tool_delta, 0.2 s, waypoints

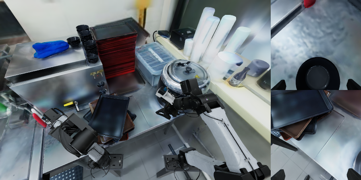R 147 536 339, -61 72 32, 47 1 88, 86. L -479 763 306, -50 84 19, 36 0 93, 87. Camera 829, 1 76 65, 100 -2 0

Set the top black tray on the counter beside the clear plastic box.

R500500500500500500501 L514504476497497501501
